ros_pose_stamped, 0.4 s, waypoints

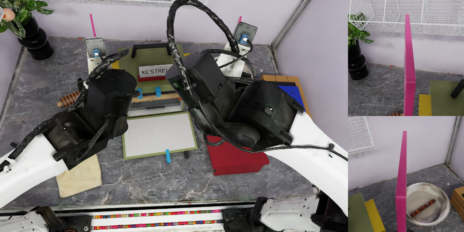R 312 -135 386, 89 -34 -31, -37 -93 -4, 5. L 348 143 328, 95 26 -20, 25 -97 -7, 4. Camera 12 22 734, 44 -10 -89, -5 -99 9
right_pose: {position: {x: 0.3122, y: -0.1352, z: 0.3864}, orientation: {x: 0.791, y: -0.163, z: 0.582, w: 0.093}}
right_gripper: {position: 0.0045}
left_pose: {position: {x: 0.3484, y: 0.1434, z: 0.3277}, orientation: {x: -0.770, y: -0.074, z: -0.625, w: 0.108}}
left_gripper: {position: 0.0045}

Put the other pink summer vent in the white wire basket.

right_pose: {position: {x: 0.3618, y: -0.1195, z: 0.3964}, orientation: {x: 0.787, y: -0.163, z: 0.578, w: 0.139}}
right_gripper: {position: 0.0009}
left_pose: {position: {x: 0.4056, y: 0.1329, z: 0.3610}, orientation: {x: -0.760, y: -0.037, z: -0.639, w: 0.112}}
left_gripper: {position: 0.0001}
